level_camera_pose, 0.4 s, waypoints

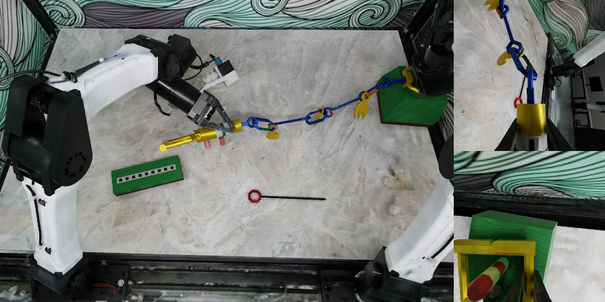R 471 575 427, 40 90 15, 9 12 -99, 9. L -7 561 322, 81 43 -40, 16 -82 -55, 28. Camera 698, -2 91 42, 100 2 0
R618644357540590515509512401009 L498640330581543460516418445028

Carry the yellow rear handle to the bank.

R617644357539591516510513401000 L498640330581542459516418445000
